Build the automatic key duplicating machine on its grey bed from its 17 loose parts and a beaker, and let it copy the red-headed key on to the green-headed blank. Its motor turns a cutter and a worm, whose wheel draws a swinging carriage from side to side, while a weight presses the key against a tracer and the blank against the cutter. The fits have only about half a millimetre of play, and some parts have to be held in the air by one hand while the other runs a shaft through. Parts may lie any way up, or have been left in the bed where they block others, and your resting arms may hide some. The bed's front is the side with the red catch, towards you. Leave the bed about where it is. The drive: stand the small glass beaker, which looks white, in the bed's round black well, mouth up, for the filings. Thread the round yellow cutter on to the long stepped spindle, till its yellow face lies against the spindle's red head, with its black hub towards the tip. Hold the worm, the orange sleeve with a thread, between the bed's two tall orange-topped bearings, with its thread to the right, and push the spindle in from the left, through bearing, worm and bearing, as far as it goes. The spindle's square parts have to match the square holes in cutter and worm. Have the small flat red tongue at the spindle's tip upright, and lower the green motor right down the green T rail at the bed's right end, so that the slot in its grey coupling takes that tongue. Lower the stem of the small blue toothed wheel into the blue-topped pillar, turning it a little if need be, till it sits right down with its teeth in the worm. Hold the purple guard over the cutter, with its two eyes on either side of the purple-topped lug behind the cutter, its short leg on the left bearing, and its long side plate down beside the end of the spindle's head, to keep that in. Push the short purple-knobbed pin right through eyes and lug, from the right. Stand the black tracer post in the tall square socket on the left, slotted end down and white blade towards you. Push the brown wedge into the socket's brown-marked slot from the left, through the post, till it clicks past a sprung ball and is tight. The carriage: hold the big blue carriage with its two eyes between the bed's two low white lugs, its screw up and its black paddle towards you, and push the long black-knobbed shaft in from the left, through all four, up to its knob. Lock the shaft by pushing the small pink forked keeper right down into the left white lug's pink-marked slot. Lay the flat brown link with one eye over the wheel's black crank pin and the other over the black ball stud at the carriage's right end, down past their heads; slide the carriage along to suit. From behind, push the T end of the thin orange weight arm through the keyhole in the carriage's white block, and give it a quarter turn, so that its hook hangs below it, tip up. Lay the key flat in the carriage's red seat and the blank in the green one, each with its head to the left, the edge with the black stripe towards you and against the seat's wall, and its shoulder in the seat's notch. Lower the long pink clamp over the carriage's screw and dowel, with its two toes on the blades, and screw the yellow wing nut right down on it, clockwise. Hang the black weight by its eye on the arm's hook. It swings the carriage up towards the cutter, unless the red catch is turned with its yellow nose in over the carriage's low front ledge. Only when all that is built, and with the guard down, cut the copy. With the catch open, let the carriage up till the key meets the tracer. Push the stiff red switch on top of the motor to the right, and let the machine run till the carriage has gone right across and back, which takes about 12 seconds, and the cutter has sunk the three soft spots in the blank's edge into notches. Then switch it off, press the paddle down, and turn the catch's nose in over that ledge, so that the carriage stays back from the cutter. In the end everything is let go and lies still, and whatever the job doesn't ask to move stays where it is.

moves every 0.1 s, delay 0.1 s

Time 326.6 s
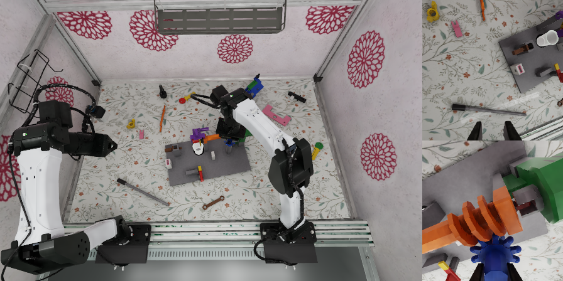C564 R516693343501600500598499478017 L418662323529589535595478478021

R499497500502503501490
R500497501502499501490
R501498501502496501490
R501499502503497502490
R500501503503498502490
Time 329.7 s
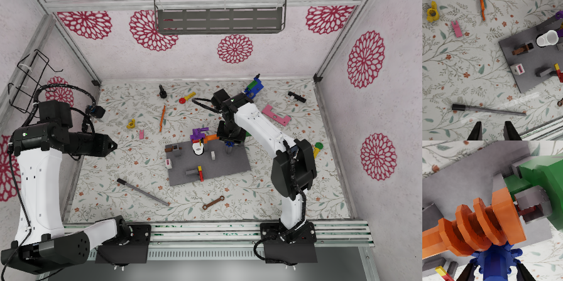C564 R517696343499600502598501479034 L418662323529589535595478478021

R499496503
R502486498499500499500
R504477493497500498500
R500467499499499499500
R497464504502498501500
R483463508506493503494
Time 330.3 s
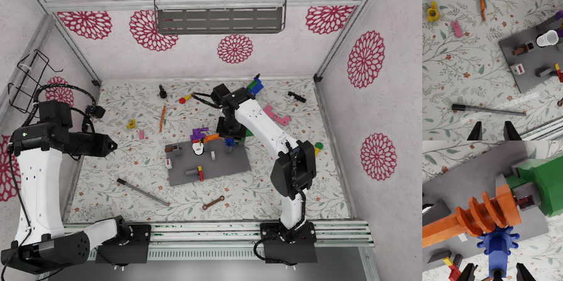C564 R516688344498600504598503479034 L418662323529589535595478478021

R472464509510487504494
R463472500510482503488
R461481491509479501491
R475492491505484499495
R477497488505484498491
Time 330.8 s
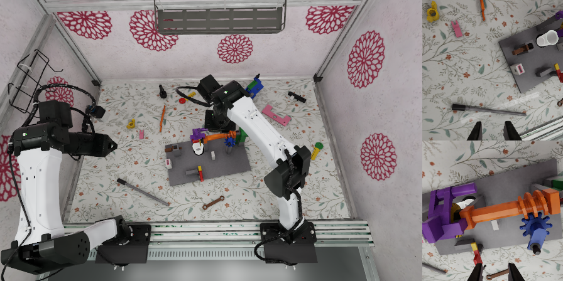C564 R502676344490598514599511498020 L418662323529589535595478478021

R476500486506483499492
R482500491506486499500
R479502485507484499495
R478500483508482500495
R484497487508486500500
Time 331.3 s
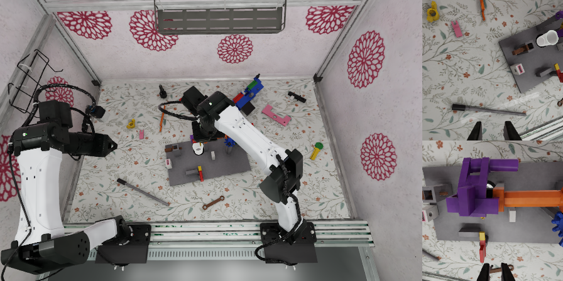C564 R493679336489599513598508519006 L418662323529589535595478478021

R481495483509484502496
R481495481510483503500
R486495484509486503500
R483498482509485503500
R483503481509484503500
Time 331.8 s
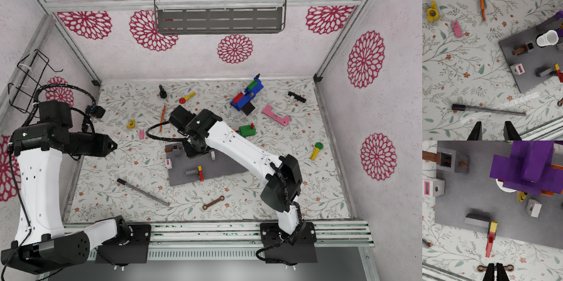C564 R485684326488598513591506540000 L418662323529589535595478478021

R486504483509485503500
R486507481509485503500
R486510483509486505500
R488512483509486505500
R492517485508489504500
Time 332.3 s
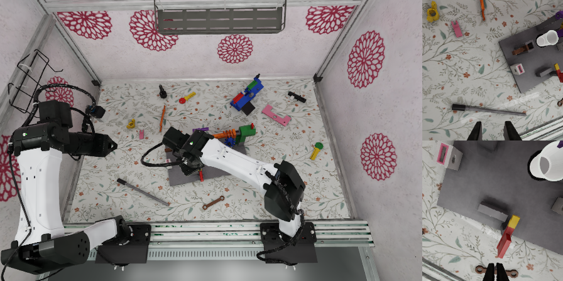C564 R481694315487598513582503558000 L418662323529589535595478478021

R494518489507491504500
R497518492506494504500
R496507499506496505500
R496503503506498505500
R496501506506499505500
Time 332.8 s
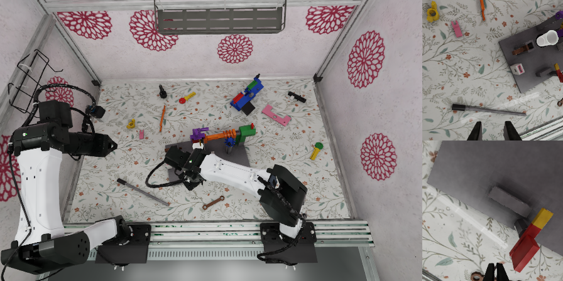C564 R481706308488599512575501566000 L418662323529589535595478478021

R499504505505500504500
R501505503504500503500
R499499504504500503500
R499498504504500503500
R499499504504500502500
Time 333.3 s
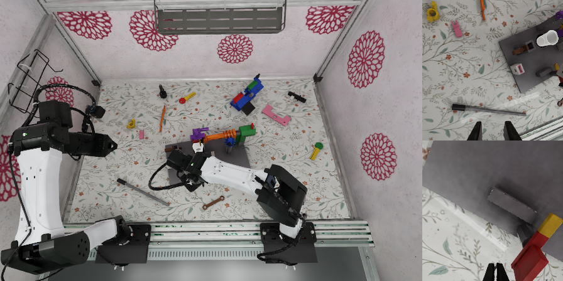C564 R482710308487598513575501566000 L418662323529589535595478478021

R501502503503500501500
R502503502
R503504502
R503505502
R502502502
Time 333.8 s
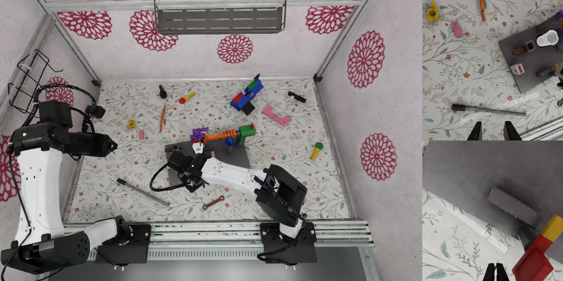C564 R482712307487598513575501566000 L418662323529589535595478478021

R500499503503500501500
R499497504503500501500
R500497504
R500497504
R500497504
R500497503
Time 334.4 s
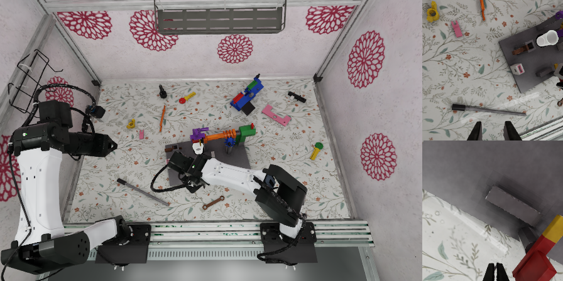C564 R482713307487598513575501566000 L418662323529589535595478478021

R500497502
R501497501
R500497500
R500497500
R499496500
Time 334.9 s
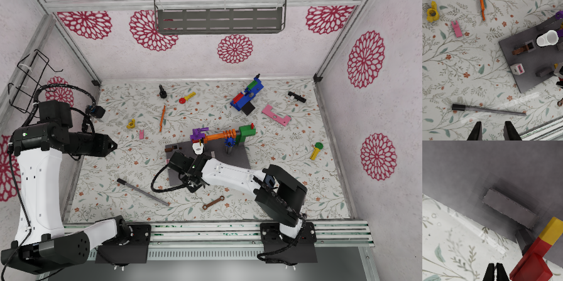C564 R482713308487598515575500566000 L418662323529589535595478478021

R499496500
R500497500
hold
hold
hold
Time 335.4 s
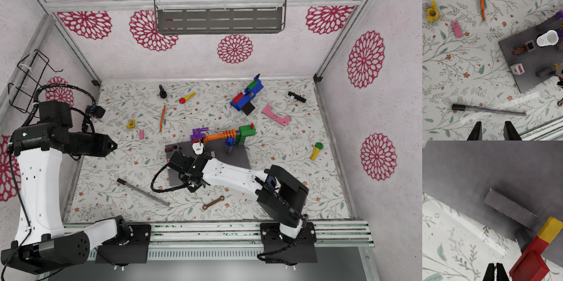C564 R482712308486598516575500566000 L418662323529589535595478478021

hold
R505501502
R511501504
R514501503
R513499503
R512498505
R512499506
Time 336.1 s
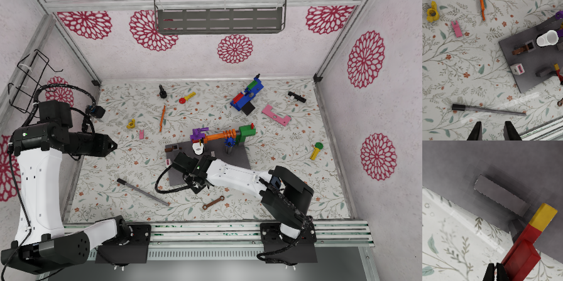C564 R486713307487598515574500568000 L418662323529589535595478478021

R515501507
R517501508
R516501509
R513501510
R511502509
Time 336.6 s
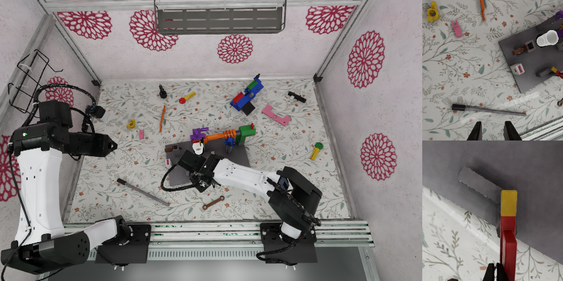C564 R490712309485598515574501568000 L418662323529589535595478478021

R511502510
R512502513500503498500
R512502515500503498500
R511502513500503498500
R509502511500503498500
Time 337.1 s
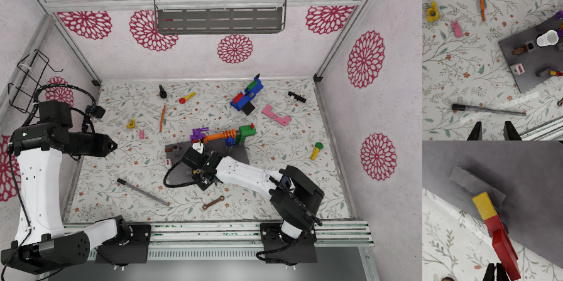C564 R491712310484598514573502568000 L418662323529589535595478478021

R507502508500503498500
R506502507500503498500
R506502507500503498500
R506502507500503498500
R506502507501503498500
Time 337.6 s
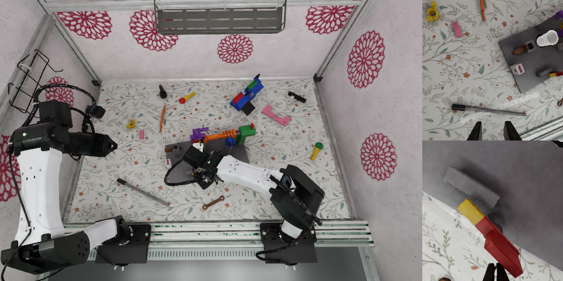C564 R492712311485598514573502568000 L418662323529589535595478478021

R504502506
R501501503
R499501502
R498501502
R498501501
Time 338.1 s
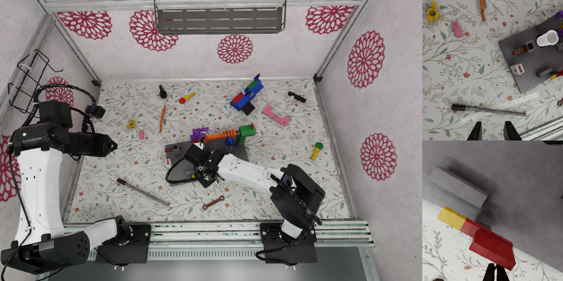C564 R494712312487598515575500567000 L418662323529589535595478478021

R498501501
R498501501
R498501501
R498501501
R497501501
R497500501
R497499501
R496499501
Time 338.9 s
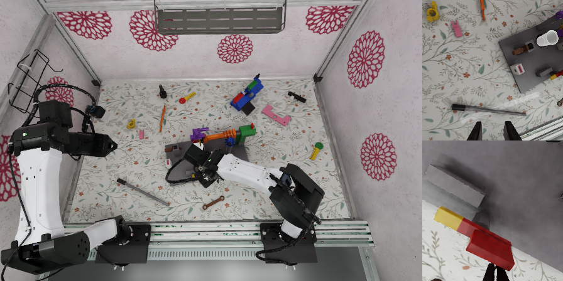C564 R494713312488598515575499566000 L418662323529589535595478478021

R496499501
R502494494499500499500
R508489487498500497500
R506479487500500496500
R505471488501500496500
R494458499505499497514
R488450510508499497507
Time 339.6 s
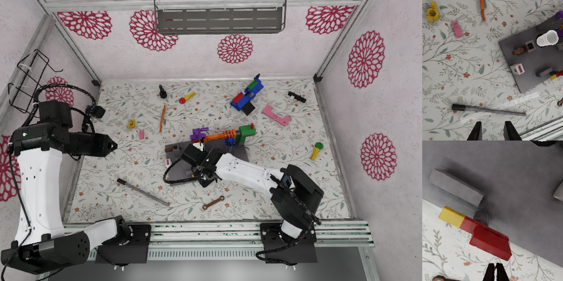C564 R493708313490598518576496565002 L418662323529589535595478478021

R486453514509500498508
R489466511507500497500
R495481505504500495500
R494485504503500496500
R487485504504500501506
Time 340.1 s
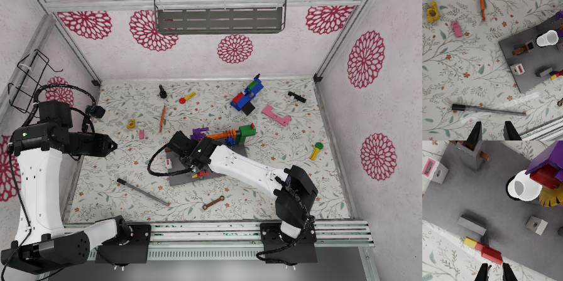C564 R484691322486593533577489563011 L418662323529589535595478478021

R480485505505500505506
R475487505506500508500
R470488507507500510500
R465499502506499513508
R461510496506498515508
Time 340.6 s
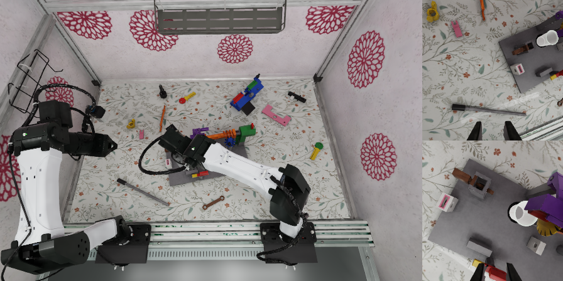C564 R475686327480589542579490561018 L418662323529589535595478478021

R460520491505497516500
R461528485502496514509
R461528483501495514509
R459526482501494515505
R471517484500495511500
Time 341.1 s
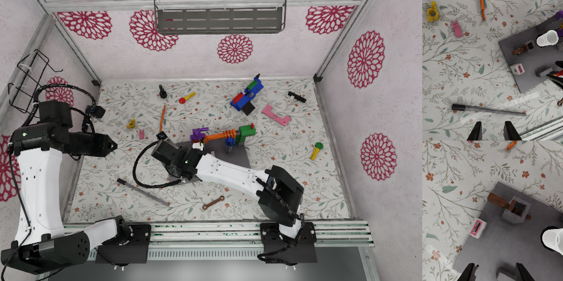C564 R461694324465581546578498562032 L418662323529589535595478478021

R469515482500494511500
R465514479499492511500
R461520474498490510500
R471519477497491507500
R471517476497490506500
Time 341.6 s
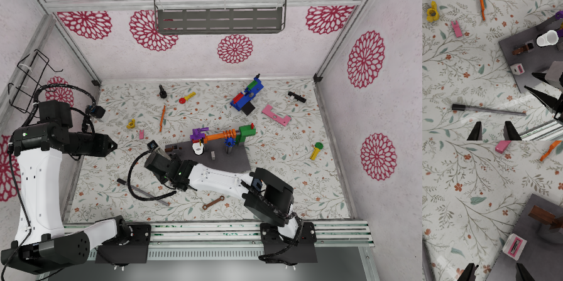C564 R449701320453575546574505567032 L418662323529589535595478478021

R467513477497490507500
R460514474497488508500
R466510476497489506500
R463505476496488507500
R460500478496487508500
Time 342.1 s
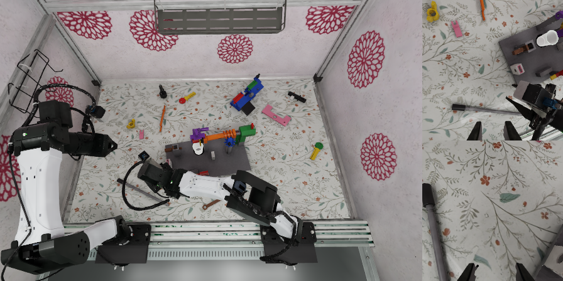C564 R439709314447575541568509572032 L418662323529589535595478478021

R453502477496485509500
R464503477496486506500
R465507477495485504500
R463505480495484504500
R459504481495483505500
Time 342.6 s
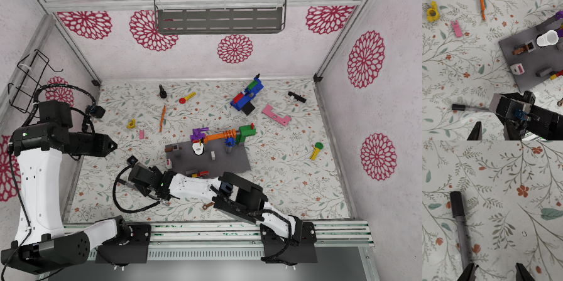C564 R425713311439572532560516578032 L418662323529589535595478478021

R473504481496486503500
R480505485495487501500
R482503489495488501500
R478500492496488502500
R484502491496489502500
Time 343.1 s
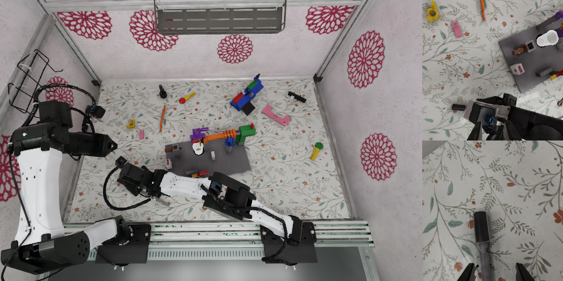C564 R414714309432569524552522583032 L418662323529589535595478478021

R490503494496490501500
R493502496496492500500
R493499499497493501500
R493497498498493501500
R494498497498493501500
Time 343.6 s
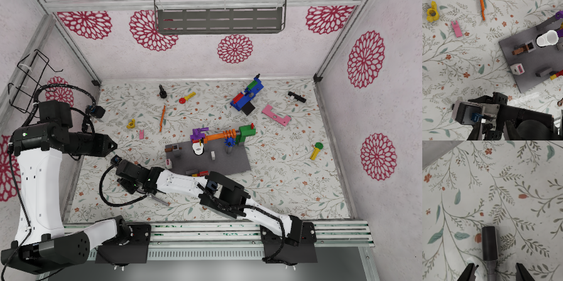C564 R409715311430568520547525585032 L418662323529589535595478478021

R493498497498493501500
R496499496498493501500
R498500495498494500500
R500500494498494500500
R499500493498494500500
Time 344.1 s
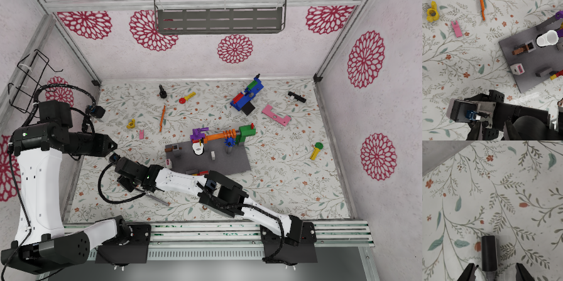C564 R408715312428567519546526585032 L418662323529589535595478478021

R499499493498494500500
R499499493498494500500
R500499494498495500500
R500499496499497500500
R500499498
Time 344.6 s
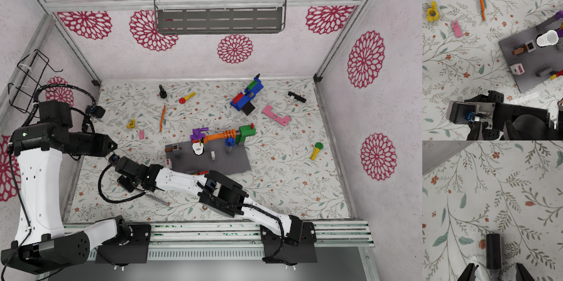C564 R407715311428568515543527586032 L418662323529589535595478478021

hold
hold
hold
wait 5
R503504510500500498500
R507510519501500496500
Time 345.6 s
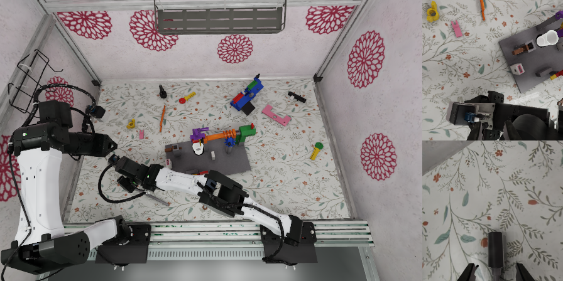C564 R407715310428568513541527587032 L418662323529589535595478478021

R512509529502500495500
R518510533502500494500
R523505533502500494500
R524498531502499494500
R525491529502499495500
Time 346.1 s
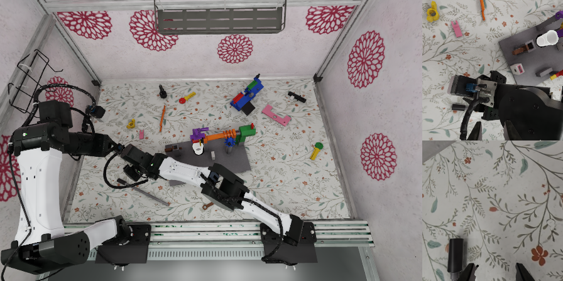C564 R412716323431570517545523586032 L418662323529589535595478478021

R526482528502499496500
R519479519502499498500
R520470518503499499500
R522461517504498500500
R521457516504498501500
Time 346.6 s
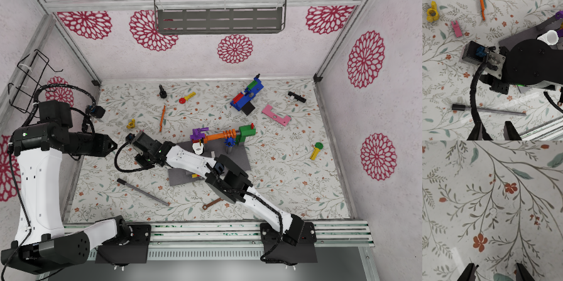C564 R422718335437575519548518586032 L418662323529589535595478478021

R526455519503499501500
R530460520503500500500
R534467519502500498500
R527475510
R528475509501500498500 L500502499498497500500
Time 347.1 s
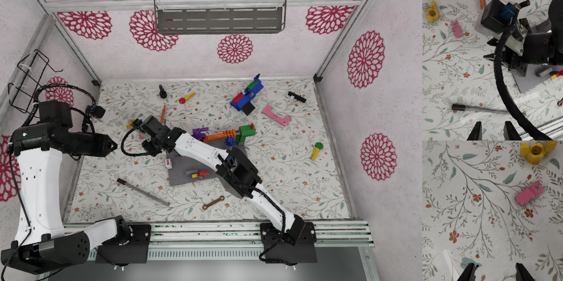C564 R431706346438574524550514585032 L418662323529589535595478478021

R530473508501500498500 L500505499497494499500
R535469511501500498500 L499507499496491499500
R528470509 L499508499497492499500
R530469509501501499500 L498509499496491500500
R532471507501501499500 L497511498496488500500
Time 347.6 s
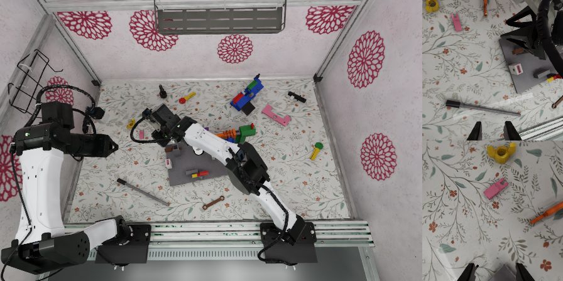C564 R442700354441576527553512584032 L419663322529590533596474487021

R537472507500501498500 L497512497495486500500
R529476503 L497509497497489501500
R531474505501501499500 L497509498497489501500
R533475502501500498500 L497511497497487501500
R537474502500500498500 L497514495495486501500
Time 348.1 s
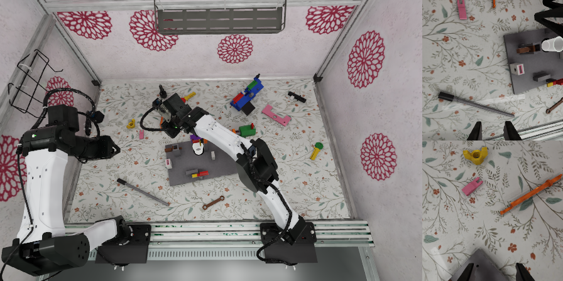C564 R453694360444577530557509582032 L419668321527591531596471502021

R542471504500501498500 L497515494495484501500
R544470504500502498500 L497515495495484501500
R545472501500502498500 L496516495495483501500
R544474498500502498500 L496515495495483501500
R545476496499502498500 L496515495495483502500
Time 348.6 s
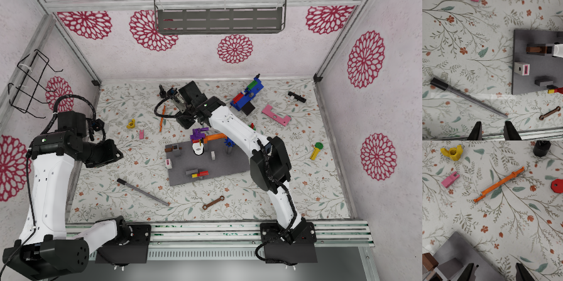C564 R468686366447578534561506579032 L419675318525593527593469522021

R545476496499502497500 L496515495495483502500
R532481493 L496511497497487502500
R533483491499501498500 L495512496497487502505
R535484488498501498500 L495513496497487502505
R543482488498502498500 L496516494496485502500
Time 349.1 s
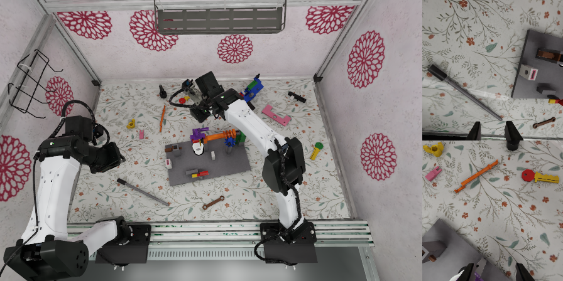C564 R482680369451579537565504576032 L419680316521595524587471539024

R535482491 L496511496497488503500
R535482489499502499500 L496512495497488503500
R535484485498501498500 L495513495497487503500
R541486482497502497500 L495517492496485503500
R534487485498502498500 L495512495497488503500
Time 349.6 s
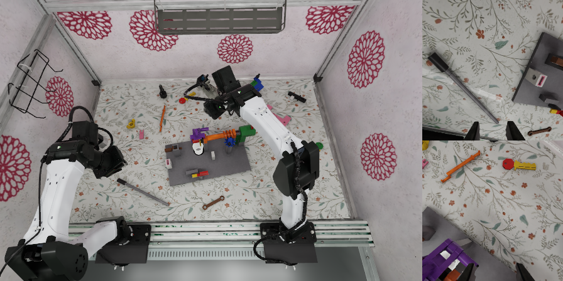C564 R497674369455580539569503572032 L419686314518596521580473553025

R535487483498502498500 L495512495498487503500
R535488480497502498500 L495514495498486503500
R541489478496503498500 L495518492497484503500
R533490481497503499500 L495513494497488503500
R533490478497503499500 L495513495498487503500
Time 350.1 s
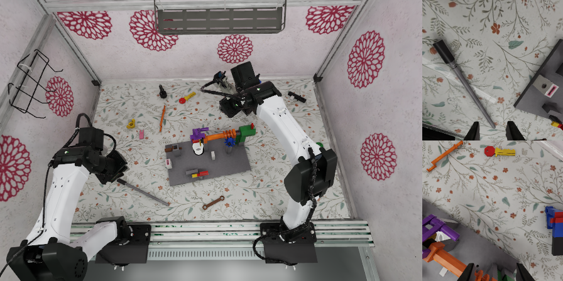C564 R512670368460582541574501568032 L419692311515597518571476567025

R533492475497503498500 L495515495498486504500
R539492472496504498500 L495520492496485504500
R531493476496503498500 L495514494497488504500
R531493474496504498500 L494514495498487504500
R531497471495504498500 L494517494498486504500
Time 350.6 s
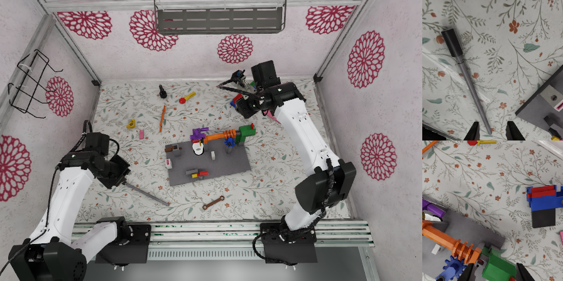C564 R525665364465583543578501562032 L419697309513598516560480578025

R538498467495506498500 L494521491497484504500
R532498472496505498500 L494516493498488504500
R530498470496505498500 L494515495499489504500
R529500467495505498500 L495516495499490504500
R536503462493507497500 L495521492498490504500
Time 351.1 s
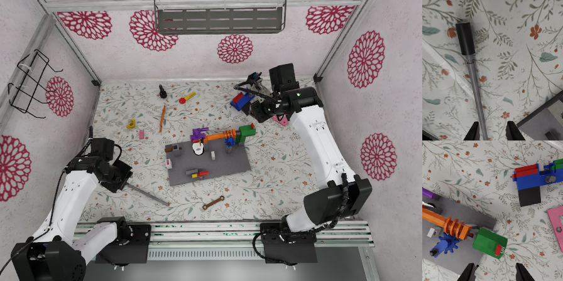C564 R537662357469584544583501556032 L419704306510599514548483586025

R528503468494506498500 L495516493499492504500
R526504466494506498500 L495514493499494504500
R526508462492508498500 L496513493499496504500
R532511456491510498500 L496516490497497504500
R525508464492508498500 L496513491497498503500
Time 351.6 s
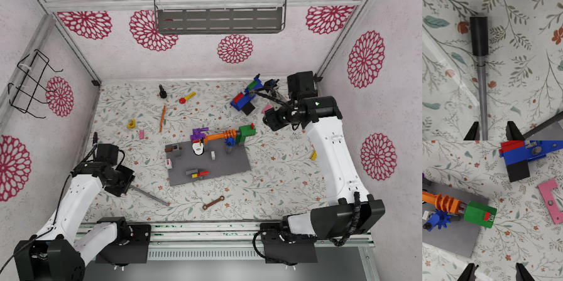C564 R549661348475586543588502548032 L419711304508599512541485590025

R522510461492509499500 L496508494498499503500
R521514459490511500500 L495504497499499503500
R522518455489513500500 L495503497498499503500
R517516457489512502500 L496503496498499503500
R511515461489510504500 L496503495498499503500
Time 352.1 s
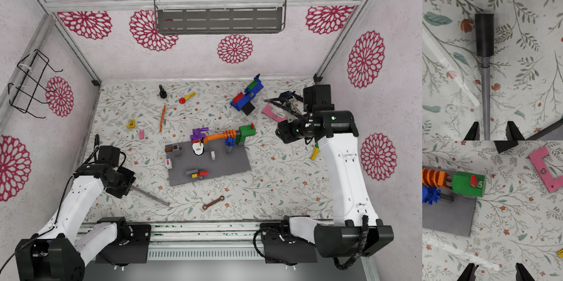C564 R558663336480589541593504537032 L419712303508599512540486590025

R507510465488507508500 L496503495498500503500
R503506468488504512500 L497502496498500503500
R498503471489501513500 L498501497
R496499477493499511500 L499501498
R496495483496498508500 L500501498
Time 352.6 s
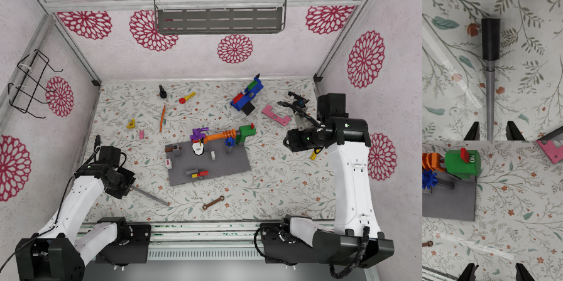C564 R563664328477591534595514527032 L418713302505599511540488591025

R498493488498499506500 L500501498
R499493490499499505500
R499494490499500505500
R499495491498500505500
R497497491498499504500
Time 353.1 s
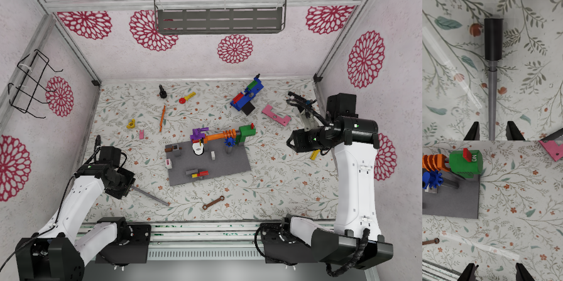C564 R565661327473590535595518525032 L418713302504599510540489591025

R495499491498499504500
R494502491497498504500
R494502492497499503500
R494502492497499503500
R494502492497499503500
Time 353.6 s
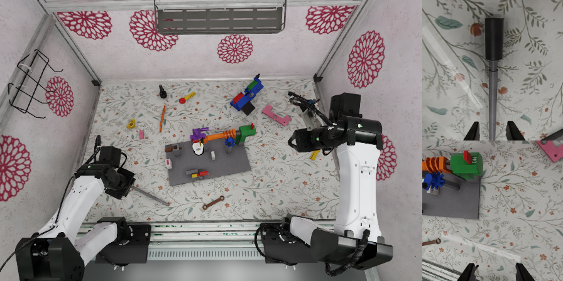C564 R566660326473589536595519525032 L418713302504599510540489591025

R495502493498499503500
R496502494
R497502496
R499502497
R500502497
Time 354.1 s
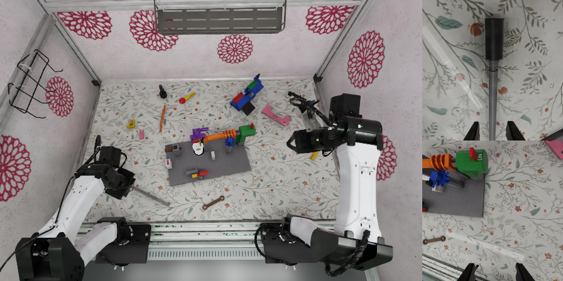C564 R564660325470589534594522525032 L418713302504599510540489591025

R500503498
R500502499
hold
hold
hold
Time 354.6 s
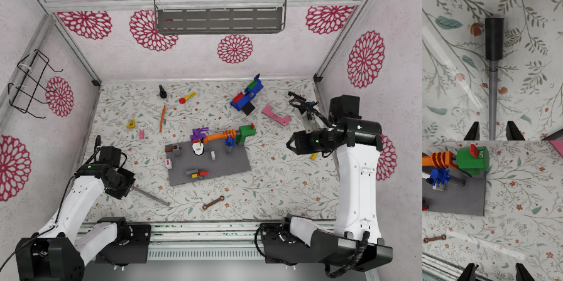C564 R564661324470589534594523525032 L418713302504599510540489591025

L502505505506502497500
L503511509512504494500
L502514508514503494500
L500512511514501495500
L501504513512501496500
L502504515509502498500
